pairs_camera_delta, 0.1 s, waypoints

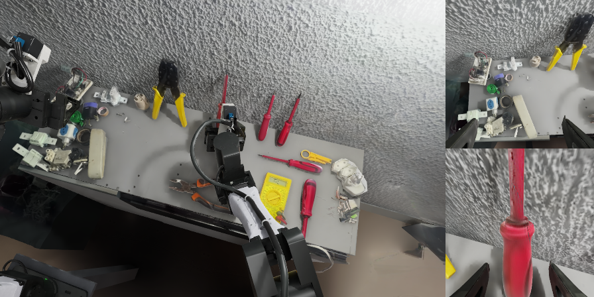R -2 -78 784, -10 -74 66, 99 -2 14, 63. L -342 -103 554, 15 -27 95, 95 32 -6, 88. Camera 750, 0 -36 -93

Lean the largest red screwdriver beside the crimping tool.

R: position x=+1 y=-2 z=-3 rotation rx=+0.2 ry=-0.2 rz=+0.4 grip=+1 | L: position x=+0 y=+0 z=+1 rotation rx=+0.4 ry=+0.4 rz=-0.3 grip=+1
